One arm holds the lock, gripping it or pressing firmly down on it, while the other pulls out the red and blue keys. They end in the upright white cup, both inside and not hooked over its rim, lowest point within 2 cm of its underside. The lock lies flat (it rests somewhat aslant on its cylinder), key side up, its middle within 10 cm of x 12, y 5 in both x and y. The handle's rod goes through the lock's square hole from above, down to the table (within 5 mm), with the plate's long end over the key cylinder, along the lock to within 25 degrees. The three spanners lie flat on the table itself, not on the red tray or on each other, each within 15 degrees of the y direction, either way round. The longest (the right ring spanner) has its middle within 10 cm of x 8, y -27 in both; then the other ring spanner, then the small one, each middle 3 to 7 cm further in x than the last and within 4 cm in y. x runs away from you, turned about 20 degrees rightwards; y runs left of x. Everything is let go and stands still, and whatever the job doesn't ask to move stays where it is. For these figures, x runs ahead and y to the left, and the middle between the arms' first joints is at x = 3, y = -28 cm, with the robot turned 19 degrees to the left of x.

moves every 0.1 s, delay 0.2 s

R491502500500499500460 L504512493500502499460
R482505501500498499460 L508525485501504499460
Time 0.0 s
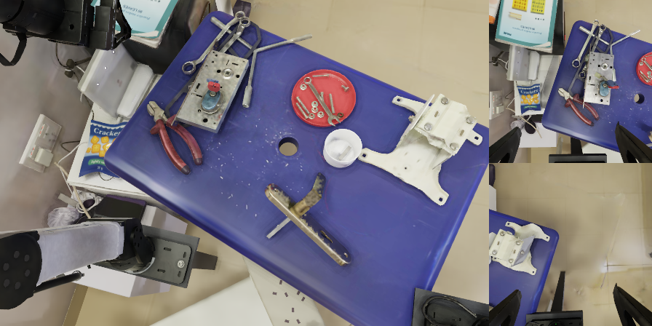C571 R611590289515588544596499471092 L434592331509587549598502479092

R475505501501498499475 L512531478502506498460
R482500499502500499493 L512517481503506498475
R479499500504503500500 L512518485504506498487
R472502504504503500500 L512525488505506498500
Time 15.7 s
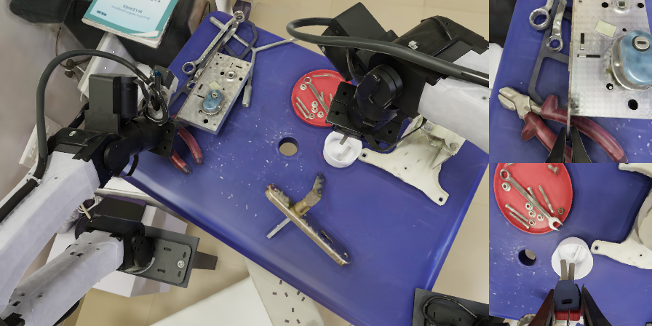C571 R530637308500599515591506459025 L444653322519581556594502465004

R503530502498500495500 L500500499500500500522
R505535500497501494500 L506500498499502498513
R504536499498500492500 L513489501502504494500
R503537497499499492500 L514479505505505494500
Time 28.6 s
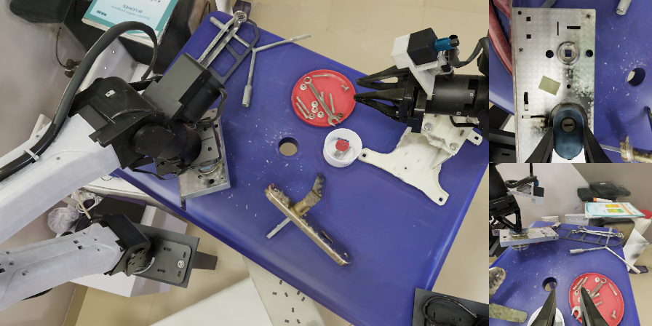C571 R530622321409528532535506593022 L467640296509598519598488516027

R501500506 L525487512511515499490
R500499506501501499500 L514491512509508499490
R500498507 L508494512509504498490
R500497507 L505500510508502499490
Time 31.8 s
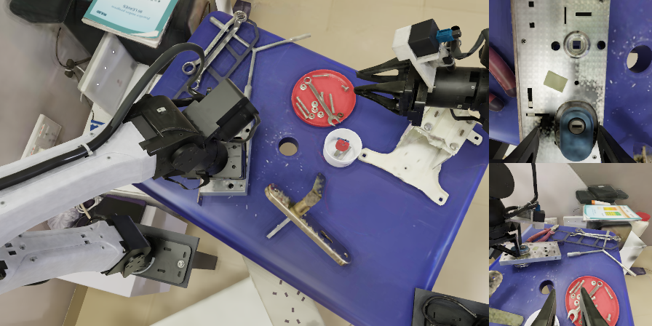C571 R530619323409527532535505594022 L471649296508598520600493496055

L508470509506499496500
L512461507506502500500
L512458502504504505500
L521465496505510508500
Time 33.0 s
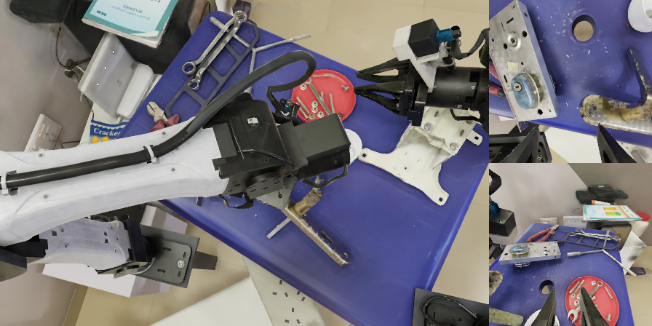C571 R530619323409527532535505594022 L489634286492596527588519457055

L523490497506512504500
L521491497505511505500
L523492496504511505500
L518493497503509504500
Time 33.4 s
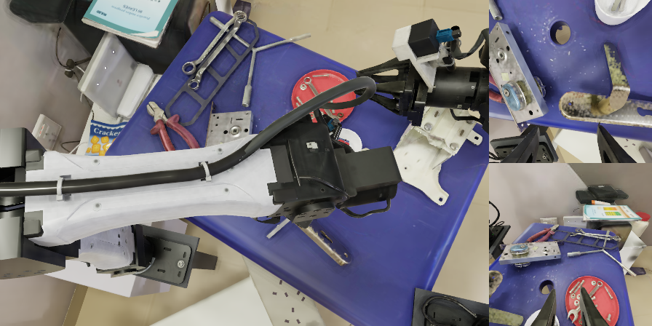C571 R530619323409527532535505594022 L497633284490594532579527445055

L514495499502506502500
L512497500501505501500
L511499500500504501500
L511499499499504501500
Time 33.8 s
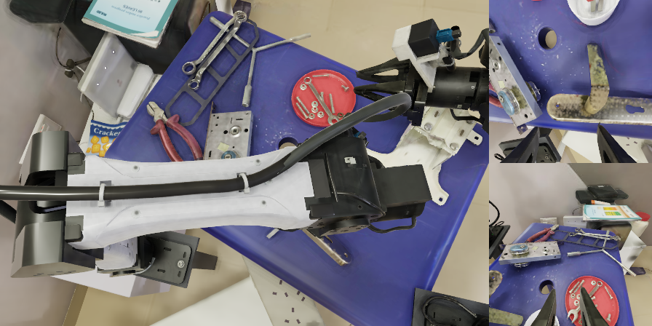C571 R530619323409527533535505594022 L501633283488594533574531440055

L511499498499503501500
L512499496498503501500
L511500496498503500500
L508498496
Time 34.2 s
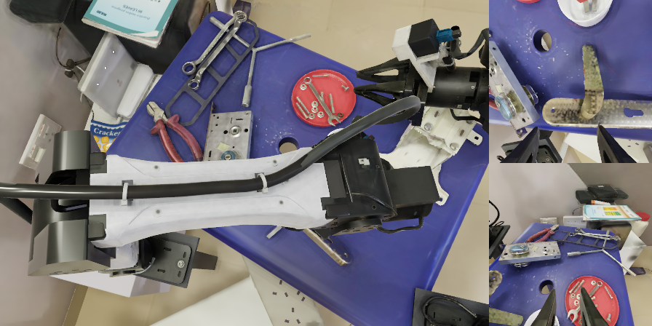C571 R530619323409527533535505594022 L503635283487593533571532438055

L506496497
L506495498
L505495498
L505495498
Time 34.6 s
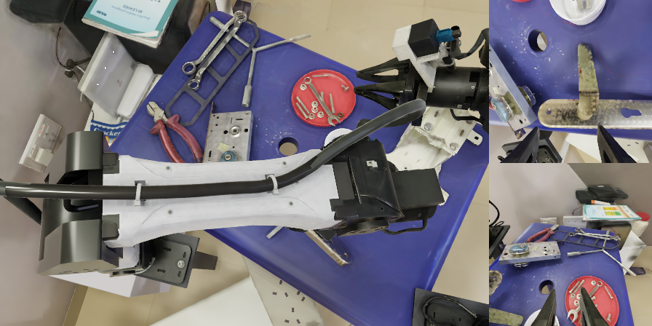C571 R530619323409527533535505594022 L504636282486594532570532436055

L505495498
L505496499
L503497499
hold
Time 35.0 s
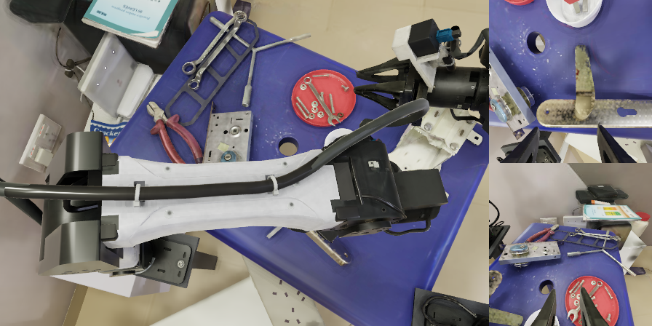C571 R530619323409527533535505594022 L505635282487594532570531436055

hold
hold
hold
L500513503496497504500
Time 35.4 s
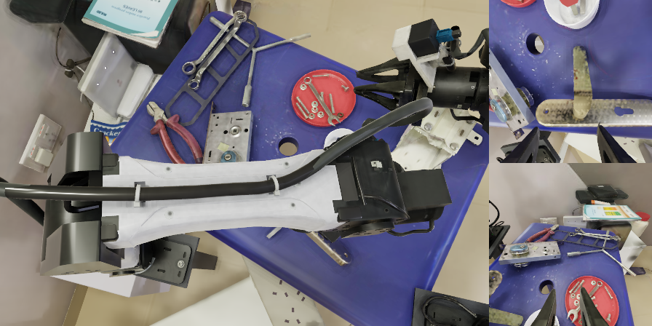C571 R530619323409527533535505594022 L505634282488594532570531436055

L501527506492494507500
L499536505489493509500
L497535504489493509500
L494527501492495506500
L491522500495497504500
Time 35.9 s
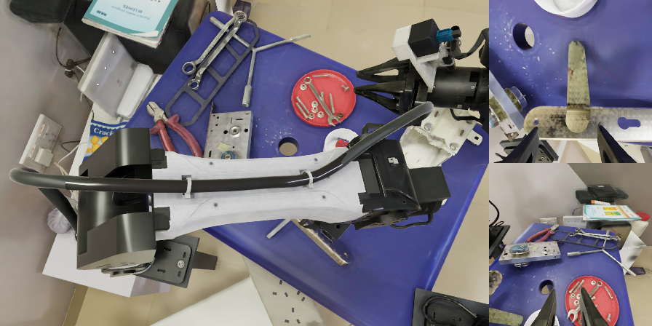C571 R530619323409527533535505594022 L505643282478594524569533436055

L491515501497498502500
L489512502498498503500
L491508503499498502460
L491507504499497502460
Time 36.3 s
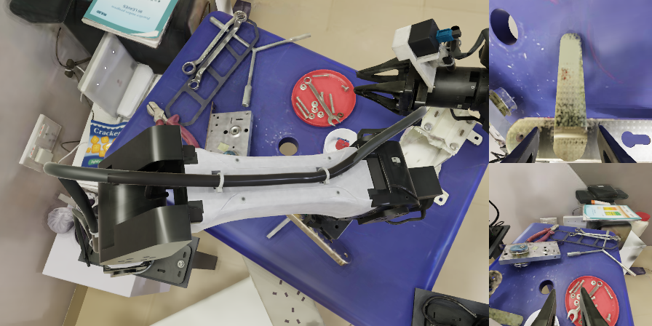C571 R530619323409527533535505594022 L505648281474595519569532435055

L491506504499498502466
L491506504499498502478
L496497505500498499478
L500489506500498496478
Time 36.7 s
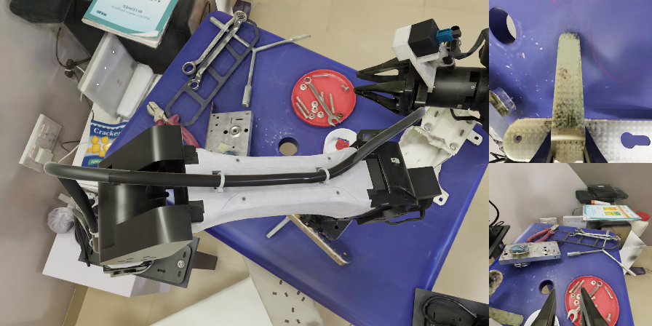C571 R530619323409527533535505594022 L505648281474595519569532435022

L501481506501498495490
L502472507502498494490
L502464506504500494490
L502458505507501493490
L499456507512503488490
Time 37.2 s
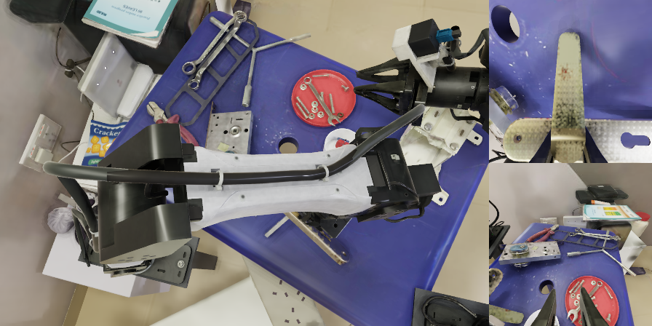C571 R530619323409527533535505594022 L504647281473594519569533436022

L496456510517504484490
L492454516517506481490
L487455523515506481490
L487466522512504487490
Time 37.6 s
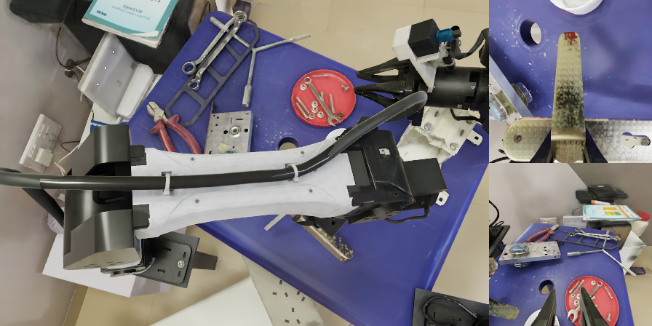C571 R530619323409527533535505594022 L503637282483595526570531436022

L484468522507508487490
L482469523503511484490
L478467526502515482490
L478466526502518481490
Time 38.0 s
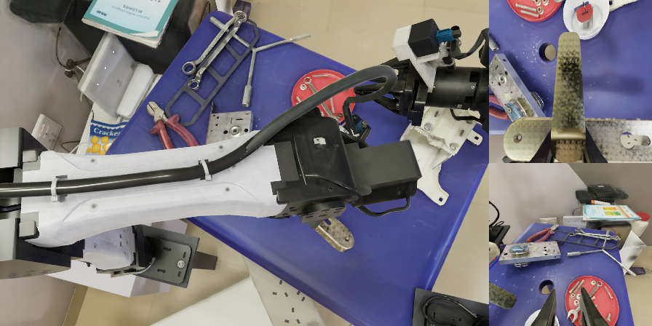C571 R530619323409527533535505594022 L500627289504594534571522433022

L479474524502520482490
L480481522502522483490
R497510494498500498500 L480486520502524483490
R494521488495501496500 L482487518503525483490
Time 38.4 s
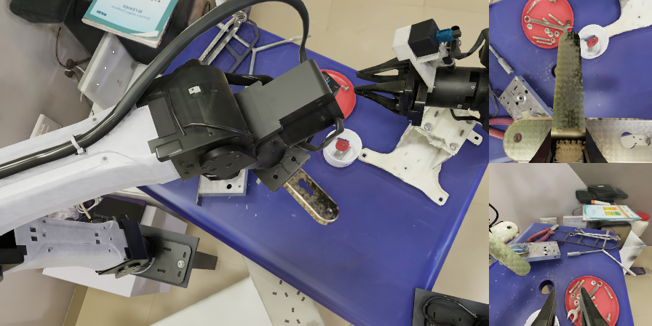C571 R530619323409527533535505594022 L495620298526591533566508425022

R486529480495505496500 L484489515503525483490
R478535472495508496500 L488490511503525483490
R479529473494509497500 L493491505503522485490
R481522474495513498500 L496494504501521486490
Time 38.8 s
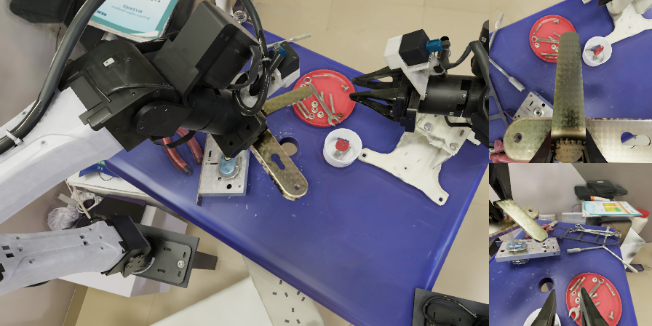C571 R528625321411529534537504593022 L488619309545585528554500416022

R481521475497515499500 L496497506500520485490
R479525472495516499500 L495500510500519485490
R481530474494517498500 L496498510500519485490
R483531477494519497500 L497491510502519484490
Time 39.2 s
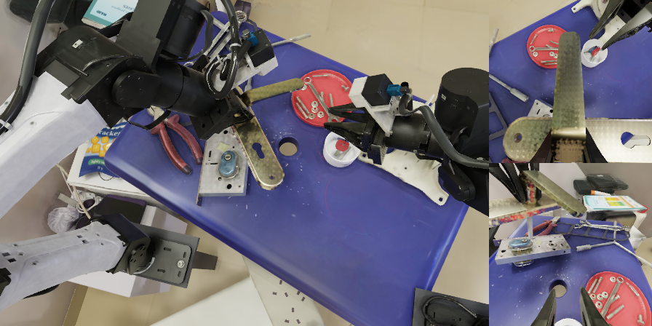C571 R518632313414530541544502590022 L484620315557579520541493409022

R485532478495519497500 L497484510504518482490
R492529485494517497500 L501479508506515484490
R493533484495518497500 L499477512506516481490
R491531481497519498500 L495479515505516480490
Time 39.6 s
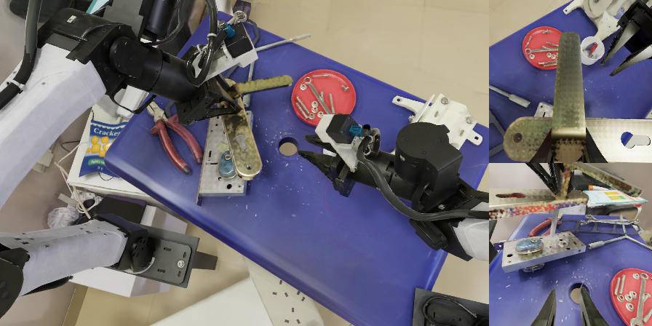C571 R509638304420532550554502584022 L480623320566574509529486405022

R492529481497516498500 L495482516506515481490
R504523491496514498500 L496489512507518481490
R511513499497511498500 L496491508508520481490
R510509499498507499500 L498492508509516483490
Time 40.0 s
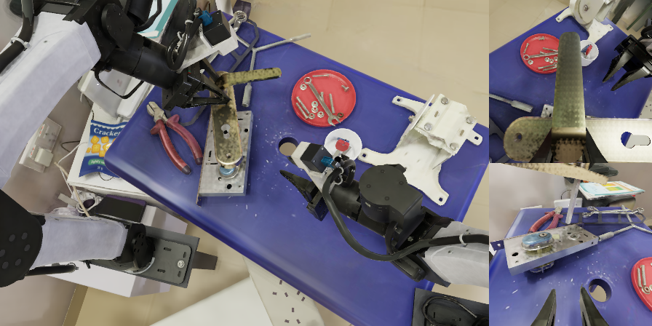C571 R502645298426533559563502578022 L477624324575566498516479404022

R506502498499504500500 L502493509512511486490
R504497497500502501500 L505491506511507488490
R502494498500501502500 L506493505508504490490
R501491498501500503500 L505496503505502492490
